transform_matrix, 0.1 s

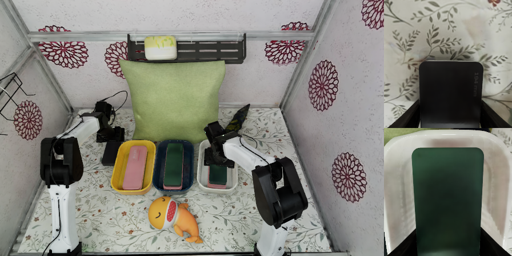R 372 -187 77, 30 -4 -95, -11 -99 1, 70. L 542 290 18, 32 -1 -95, 1 -100 1, 70. Camera -108 -69 878, 64 -1 -77, -2 -100 0
right matrix: 0.947 -0.114 0.300 0.372 -0.106 -0.993 -0.042 -0.187 0.303 0.008 -0.953 0.077; gripper: 0.070
left matrix: 0.947 0.005 0.322 0.542 0.008 -1.000 -0.008 0.290 0.322 0.010 -0.947 0.018; gripper: 0.070

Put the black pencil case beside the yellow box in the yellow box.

right matrix: 0.944 -0.115 0.308 0.373 -0.110 -0.993 -0.036 -0.186 0.310 0.000 -0.951 0.057; gripper: 0.029
left matrix: 0.943 0.005 0.334 0.544 0.008 -1.000 -0.008 0.292 0.334 0.010 -0.943 0.057; gripper: 0.028
